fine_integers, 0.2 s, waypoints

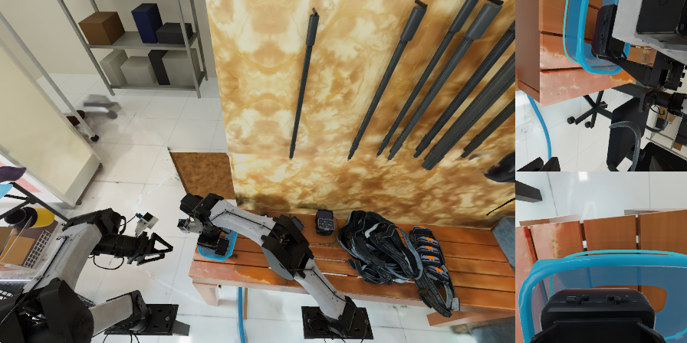R 242 110 67, 2 13 -99, 98 -18 -1, 61. L 164 237 151, 8 -76 -64, 8 -64 77, 61. Camera -77 -63 846, 64 1 -77, 1 -100 0
24178,11030,6703,-23415,-19522,-1493,6140,16352,23652,15081,22640,1372,466,6137

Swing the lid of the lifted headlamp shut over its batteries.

24286,11220,6532,-23438,-19441,-1522,5170,16328,23741,15083,22599,1290,317,6177
